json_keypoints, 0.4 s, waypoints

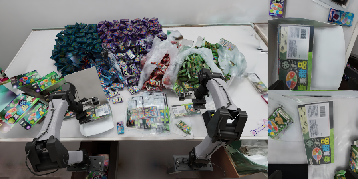R 318 -337 140, -1 8 -100, 100 2 -1, 92. L 247 281 159, 12 -38 -92, -93 -36 2, 91. Camera -96 4 917, 56 2 -83, 0 -100 -3
{"right": {"points": [319.5, -346.7, 259.5, 262.5, -337.8, 140.4, 374.1, -336.1, 139.4]}, "left": {"points": [231.9, 326.3, 268.7, 194.7, 261.2, 159.8, 298.6, 300.9, 157.4]}}

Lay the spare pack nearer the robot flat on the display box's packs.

{"right": {"points": [319.5, -346.8, 259.5, 262.3, -337.9, 140.4, 374.3, -336.0, 139.4]}, "left": {"points": [227.1, 326.0, 278.0, 190.3, 264.8, 166.5, 295.0, 304.8, 166.2]}}
